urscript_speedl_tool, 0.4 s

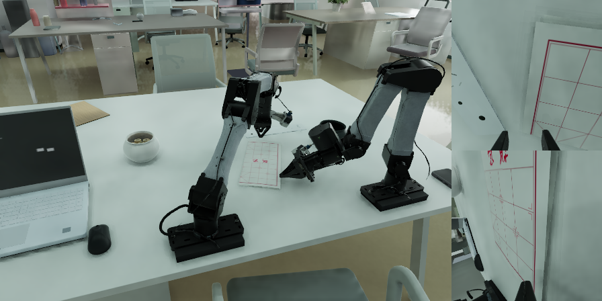R 199 601 814, -81 57 13, 56 82 -10, 0. L 149 579 1074, 1 98 21, -6 21 -98, 31. Camera 631, 0 53 85, 100 -1 0

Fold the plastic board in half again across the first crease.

speedl(in_tool([0.000, -0.001, 0.000, 0.00, 0.00, 0.00]), a=5) # right
rq_move(255) # right
speedl(in_tool([0.000, 0.000, -0.002, 0.00, 0.00, 0.00]), a=5) # left
rq_move(174) # left
